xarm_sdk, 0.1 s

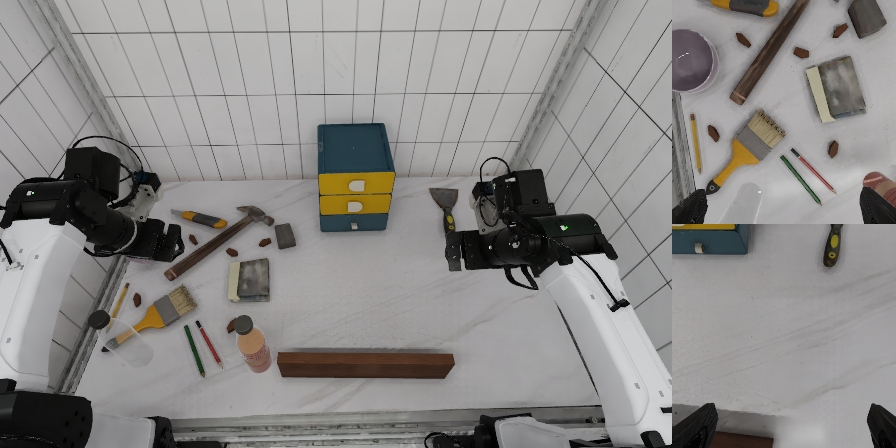R 297 -281 252, 53 3 -85, 6 -100 0, 94. L 314 316 262, 41 -6 -91, -15 -99 -1, 91. Camera -93 -14 805, 64 -1 -77, -2 -100 0
right.set_servo_cartesian([297.1, -281.2, 251.5, 179.9, -31.7, 3.7])
right.set_gripper_position(850)
left.set_servo_cartesian([314.2, 316.3, 261.9, -179.7, -24.7, -8.5])
left.set_gripper_position(822)

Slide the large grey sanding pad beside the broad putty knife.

right.set_servo_cartesian([297.1, -281.2, 251.5, 179.9, -31.7, 3.6])
left.set_servo_cartesian([342.5, 298.4, 212.2, -182.3, -22.4, -30.9])
left.set_gripper_position(729)
